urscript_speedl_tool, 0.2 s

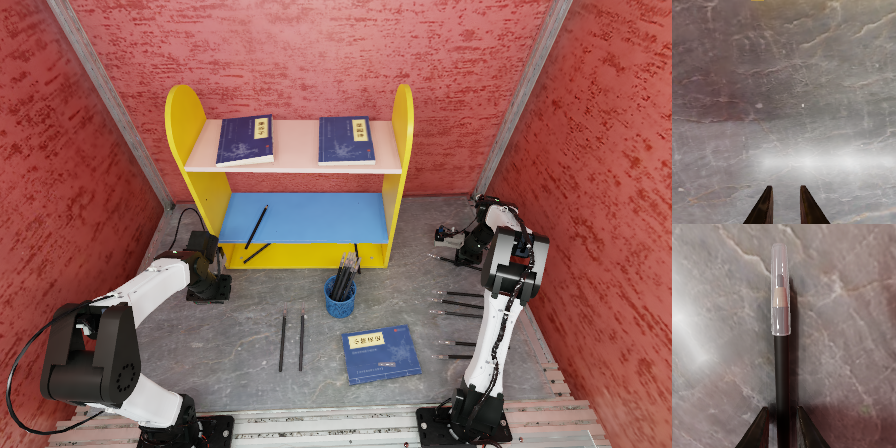R 386 841 583, -20 98 5, 36 2 93, 19. L -319 780 424, -1 97 23, 100 0 3, 18. Camera 855, 0 75 66, 100 0 0

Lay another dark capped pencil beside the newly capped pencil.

speedl(in_tool([-0.003, -0.004, -0.003, 0.00, 0.00, 0.00]), a=5) # right
rq_move(203) # right
speedl(in_tool([0.000, 0.000, 0.000, 0.00, 0.00, 0.00]), a=5) # left
rq_move(202) # left
